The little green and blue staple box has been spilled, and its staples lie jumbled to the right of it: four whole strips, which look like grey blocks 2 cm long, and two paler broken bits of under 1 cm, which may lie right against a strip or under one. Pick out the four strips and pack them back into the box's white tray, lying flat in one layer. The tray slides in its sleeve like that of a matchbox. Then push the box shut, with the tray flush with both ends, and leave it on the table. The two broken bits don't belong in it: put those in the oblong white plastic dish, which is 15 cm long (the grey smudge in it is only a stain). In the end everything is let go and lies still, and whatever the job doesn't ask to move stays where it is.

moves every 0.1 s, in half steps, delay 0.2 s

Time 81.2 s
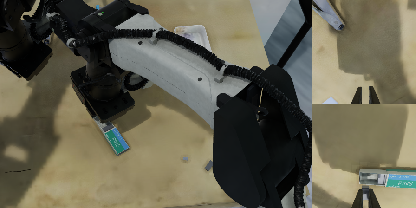C558 R500668344496600501559503419008 L466664365509597524583506444010

R504502496 L490482503
R504502496 L490482503
L492486503
L492488501
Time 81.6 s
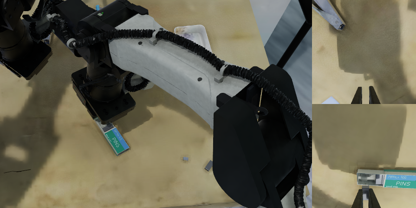C558 R501668344497600501559502419008 L466664365508597524583506444010

L492488501
L492488501
L492488501
L492488501
L492488501
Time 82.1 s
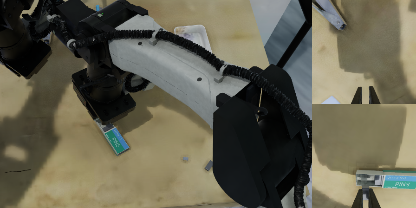C558 R501668344497600500559502419008 L466664365508597524583506445010

L492488501
R502498500 L492488501
R502500500500502500500 L494488501
R504506502500504498500 L498488502
R504510504498504498500 L500490500
R506516503 L502492500
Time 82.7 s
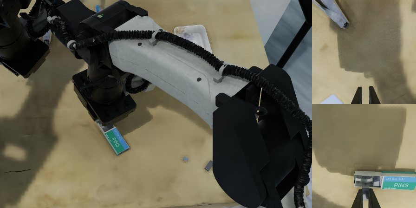C558 R501669343498600500558501419008 L465663365508597523584506446010

R506522503496504496500 L500494500
R506528503496502496500 L502492502
R504530502496502496500 L502492502
R504524502 L502494502
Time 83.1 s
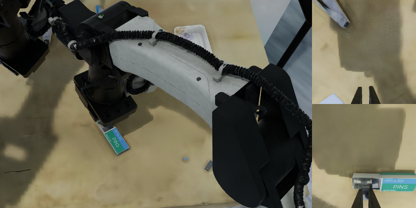C558 R502670343499600499557500418008 L465663365508597523584506446010

R502518502498500498500 L502494500
R502514502 L500496500
R502514502 L500496500
R502514504 L502496500
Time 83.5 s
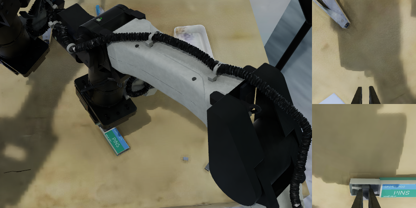C558 R502672343500600498557498418008 L465663365508597523584506446010

R502514502 L500496500
R502514502 L500496500
R502514502 L502496500
R502514502 L500496500
R502514502 L502496500
R502514502 L500496500
R502514502 L500496500
R502514502 L500496500
R502514502 L500496500
R502514502 L500496500
R502514502 L500496500
R502514502 L500496500
R502514502 L502496500
R502514502 L500496500
R502514502 L500496500
R502514502 L500496500
R502514502 L500496500
R502514502 L500496500
R502514502 L500496500
R502512502
R502514502
R502514502 L500496498
R503514506498502498500
R507514509
R513512513498504498500
R518512520500506498500
R522512522500506496500
R524512524503506494500
R522512522503506494500
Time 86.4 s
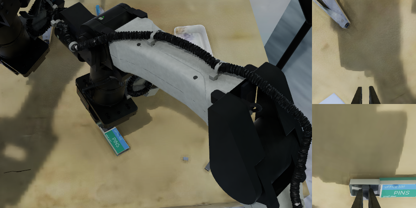C558 R502672343498600496556497417008 L465663365508597523584506446010

R520512520505504492500
R511508513505502492500
R505508509505500492500
R502508504505498492500
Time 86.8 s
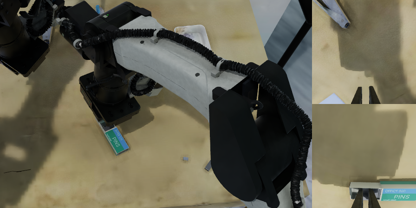C558 R503672344498600495554497416008 L465663365508597523584506446010

R498506502505496492500
R498506502505496494500
R500506502505496494500
R502506504505498494500
R500506504505498494500
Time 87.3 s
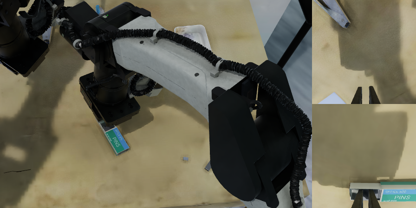C558 R503673344498600495554496416008 L465662365508597523584506446010

R500506504505496494500
R500506504505496494500
R502506504505498494500
R502506504505498494500
R500506504505498494500
R500506504505496494500
R500506504505496494500
R500504504505498494500
R502506504505498494500
R502506504505498494500
R502506504505498494500
R500506504505496494500
R500506504505496494500
R502506504505498494500
R502504504505498494507
R502504504505498494507
R502504504505498494505
R500500504504498496500
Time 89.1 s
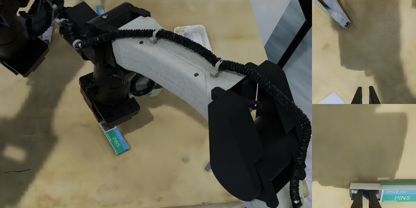C558 R504673344499600495554496416011 L465662365508597523584506446010

R500500504504498496500
hold
R498484504506498499500
R497468506510498503500
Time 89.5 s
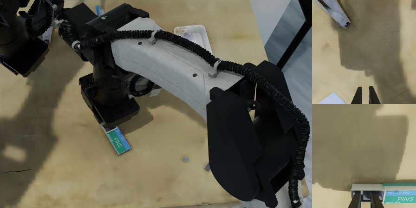C558 R504673344500600495554496416013 L465662365508597523584506446010

R493434507515498509500
R489402509521500516500
R487388511522500518500
R483378512524500522500
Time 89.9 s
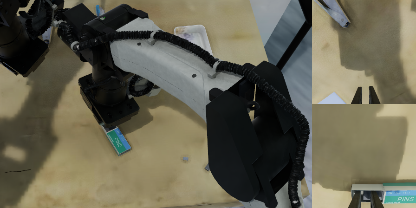C558 R504673344501600496555497416013 L465662365508597523584506446010

R481394508520500520487
R484416505516500518487
R486434503513500513500
R486440501511498513500
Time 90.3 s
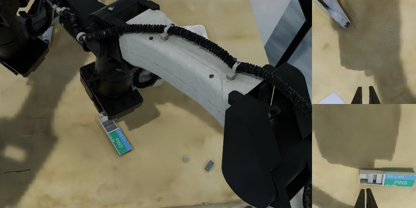C558 R504665346497600503555504416001 L465662365508597523584506446010

R486440501511498513500
R484440501511498513500
R486446499509498513500
R486454499507498511500
R488472497505498509500
R490488495501498506500
R493510491498498502500
R493528491494498499500
R495542489490498497500
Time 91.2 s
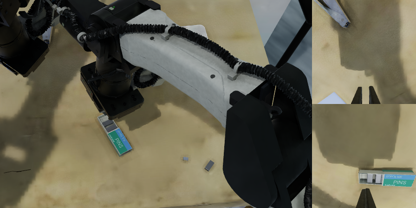C558 R504665345498600503555503416000 L465662365508597523584506446010

R495548489490498495500
R493530491494498499500
R490518495496500500500
R490518495
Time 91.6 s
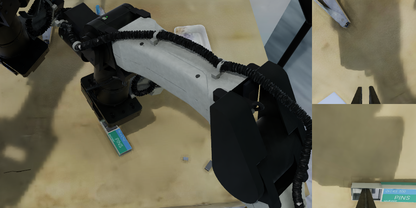C558 R505672344502600498555497416000 L465662365508597523584506446010

R490518495
R490518495
R490518495
R490518495
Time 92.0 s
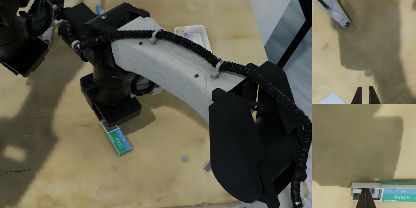C558 R505672344502600497555497416000 L465662365508597523584506446010

R490518495
R490518495
R490518495
R490508497500498504500
R488498497501498506500
R486474501505498511500
R484450505511500513500
R483432507514498517500
R483414509518498520500
R498410502520494518500 L512500495500504500500
R514410497522490518500 L523500490500508500500
R541416490525484514521 L552500477502516500491
R557424487529478513521 L580500463504526500491
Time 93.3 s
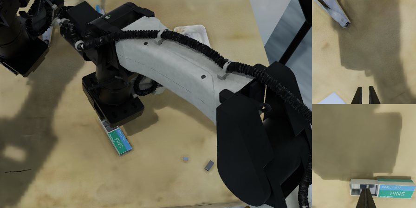C558 R506670343502600499555498416000 L465663365508597523584506446010

R574426487533472513515 L613496452506538501500
R587428492535468513500 L631488456510544499500
R593430494537466511500 L634488462514544497500
R593434494539464510500 L630494464514542495500
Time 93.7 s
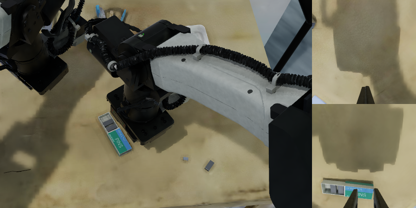C558 R520666335503600504562501422021 L476665357509598519576506436000

R585446492537462507500 L613498470512538495500
R581458493533464507500 L599504477512534495500
R566470498530466505500 L569510492511524495500
R554478501526470504500 L548514504511516495500
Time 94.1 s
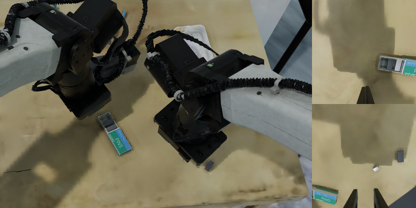C558 R538662329503599513572507431021 L495664348513597519561507421000

R529486509520476504500 L529520513508508497500
R513492515516480505500 L519524514506506497500
R498496520514486505500 L517526512504504498500
R492500517510490505500 L515526509
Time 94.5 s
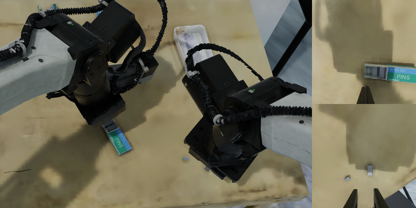C558 R550664324505599515580505440021 L501664346516596521555509417000

R490502517508492505500 L515524509
R491504515506494505500 L515524509
R491498515507496507500 L515524509
R491492515509496507500 L515524509
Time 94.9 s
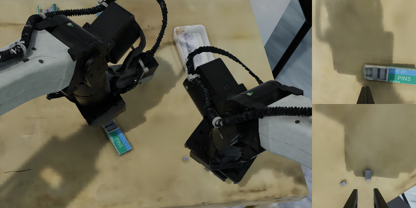C558 R550666324506599515582504442021 L501664346516596521555509417000

R491488515509496507500 L515524509
R491486515509496507500 L515524509
R491486515509496507500 L515524507
R490484517511496509500 L515524507
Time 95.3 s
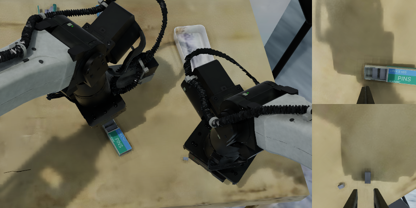C558 R551668324507599513582502443021 L501664347516596521555509417000

R490484517511496509500 L514524505
R490484517511496509500 L512524503
R491484515511496509500 L510526503
R491484515511496509500 L510526503
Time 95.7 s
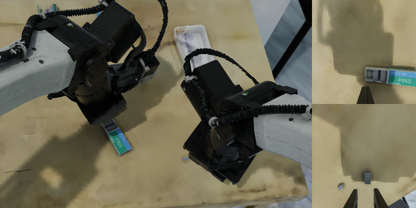C558 R551668324507599513582502443021 L502664347517596523555510417000

R491484515509496507500 L510526503
R491482515511498509500 L510526503
R491482515511498509500 L510526503
R488482517511498509500 L508524501
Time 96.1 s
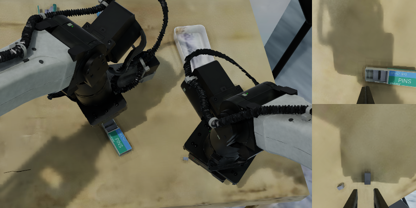C558 R551669324507599513582502443021 L502664347517596523555510417000

R491482515511498509500 L508520501
R491482515511498509500 L508518501
R491482515511498509500 L506518501
R491482515511498509500 L506518501
R491482515511498509500 L506518501
R491482513509496507500 L506518501
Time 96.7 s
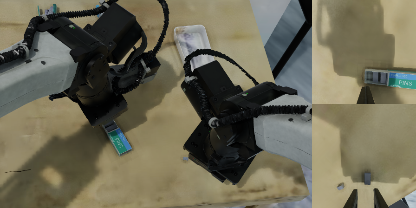C558 R551669324507599513582502443021 L502665347517596523555510417000

R491480511509496507500 L506518501
R491484509507498507500 L506516501
R493486505506498505500 L504512500
R494488503 L502504500
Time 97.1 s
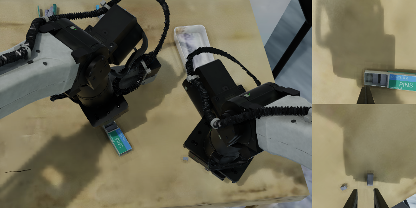C558 R550668326505599516582505444021 L503666348517596522554510417000

R494488503
R496488504
R494488503
R496492502502498504500
R498496502500500502500 L502500502
R500504498498500500500 L504504502
R502512496494500499500 L506508503
R505522492490500497500 L506516501
R507532489486500495500 L506520501498500500500
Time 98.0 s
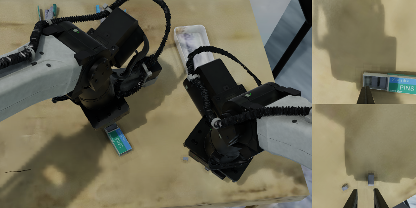C558 R550668326505599516582505444021 L503668347517596522554510416000

R505536486486498495500 L502526498496500502500
R503532486486498495500 L498530498
R503524490490498497500 L498528498496500504500
R501520494492500497500 L498526498496500504500
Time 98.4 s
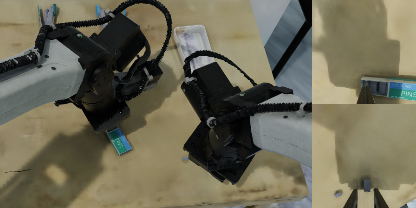C558 R551671325507599512582501443021 L504670347517596521553509416000

R498514496494500499500 L498520500
R498510496 L498516500496500502500
R498510496 L498516500
R498510496 L498516500
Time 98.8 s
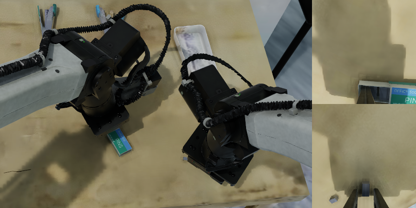C558 R552673325509599510582498443021 L503674347515597520553509416000

R498510496 L498516500
R498510496 L498516500
R498510496 L498516500
R498510496 L498516500
R498510496 L498516500
R498510496 L498516500
R498510496 L498516500
R498510496 L498516500
R498510496494500499485 L498516500496498504514
R498510496494500499485 L498516500496498504512
R501510494494500499494 L498516498496498502509
R501510492494500499500 L496518498
R501510492494500497500 L496518498
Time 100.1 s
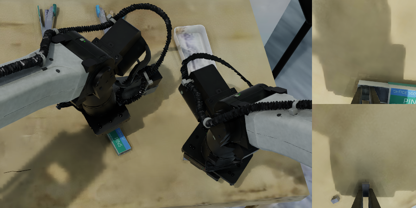C558 R551673325508599511582499443008 L504674347515597520553509416011

R501510492494500497500 L496518498
R501510492494500499500 L496518498
R501510492494500499500 L496518498
R501510492494500499500 L496518496
R501510492494500499500 L496518498
R501510492494500497500 L496518498
R501510492494500497500 L496518498
R501510492494500499500 L496518498
R501510492494500499500 L496518498
R501502492494500499500 L496518498496498504496
R501494492494500499500 L496518498
R501476492494500499500 L496512498
R501456492494500499500 L496504502498498500500
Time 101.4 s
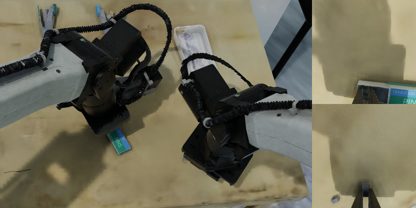C558 R551673325508599511582499443008 L504674347515597520553509416006

R492432497494502499500 L496486504500498498500
R482412504 L497468506504498496500
R459408510498508504500 L495442508507498495500
R445414509495514506500 L495416512511496493500
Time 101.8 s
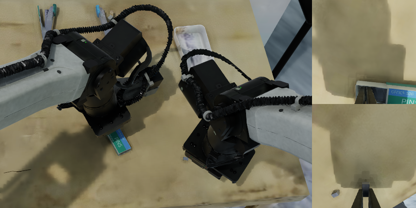C558 R551670325510599508582497443008 L504674347515597520553509415004

R421434509491522507500 L476396522511492491500
R407458510487528507500 L459376532513488491500
R393488508481532506500 L429372548515480489500
R384498512481536508500 L404380560513474491500
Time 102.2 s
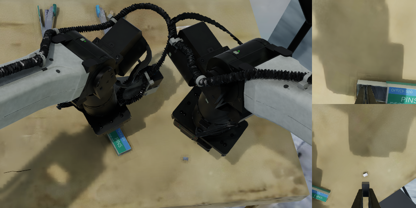C558 R542656332506599513580503439008 L504672347516597520553509416004

R378498515483540511500 L386404564511470493500
R378498517485542511500 L380426561506468497500
R384498512485540511500 L384442556504470498500
R391500508483538511500 L391446552504472498500
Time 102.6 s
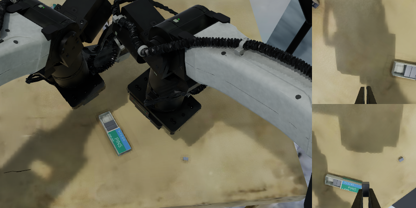C558 R523656339503600509570504429008 L489664356515595526564510424004

R409508502483534509500 L409454546504476498500
R424512497482530504500 L424464537504480498500
R451520488482522502500 L452478522500488500500
R467526483484518501500 L471488511498492502500
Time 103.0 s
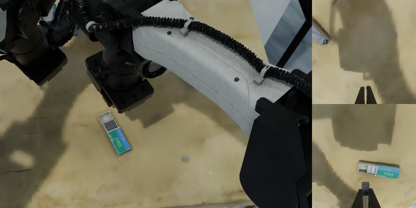C558 R505656346498600508558508419008 L473662364511596527575510434004

R488530477484512499500 L485492507
R492532481486508499500 L488494503496496502500
R493534483488504501500 L488490501
R495540488490504501500 L488486501
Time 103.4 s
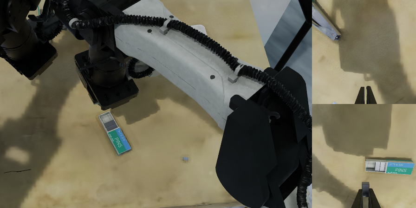C558 R501659347498600506552506414008 L469663366510596527577510437004

R495544488490502501500 L488480503
R495542489492502501500 L488480503
R493536491492502503500 L488480503
R493534491492502503500 L488480503
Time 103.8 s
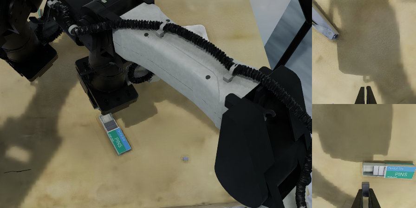C558 R502662346499600504551504414008 L469664366509596526577510436004

R493526493492502503500 L488480503
R493524491492502503500 L488480503
R495522491492502501500 L490482503
R497522490490502501500 L492486501
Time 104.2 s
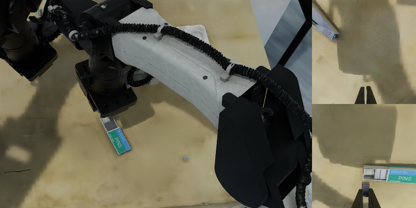C558 R502665346499600504551505414008 L469664366509596526577510436004

R497520488490502501500 L496490500
R497520488490502501500 L498492498
R497520488490502501500 L500492500
R497520488490502501500 L500492500
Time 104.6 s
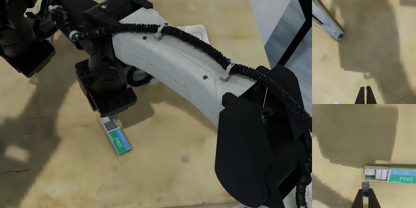C558 R502665347498600505551505414008 L468663367509596526577510437004

R495520488490502501500 L500492500
R497520490492502499500 L500492500
R499514492494502499500 L500492500
R499506494 L500492500
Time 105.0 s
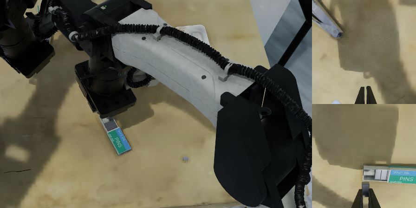C558 R501666346498600503551504414008 L468663366509596526577510437004

R499504494 L500492500
R499504494 L500492500
R499504494 L500492500
R499504494 L500492500
R499504494 L500492502
R499504494 L500492502
R500504496 L500492502
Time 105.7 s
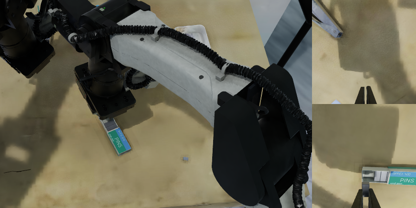C558 R501667346498600502551503414008 L468663366509596526577510437004

R500504496 L500494502
R500504496 L500494500
R502502498 L500494500
L500494500
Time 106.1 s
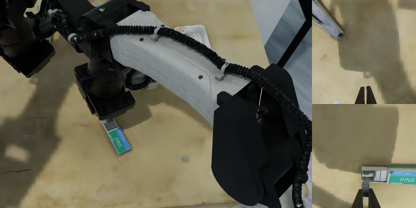C558 R501667346497600501550502413008 L468662367509596526577510437004

L500494500
L500494500
L500494500
L500494500
R502504498 L500494500
R502506498 L500494500
R504510498498498498500 L500494500
R504516498496498498500 L500494500
R504522500496498496500 L500494500
R504524500496498496500 L500494500
R504520500496498496500 L500494500
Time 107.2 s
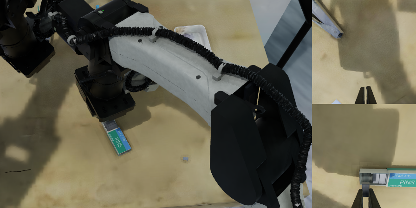C558 R501669345499600500550501413008 L468662367509596526577510437004

R504516500 L500494500
R504514500498498498500 L500494502
R504516500 L500494502
R504516500 L500494502
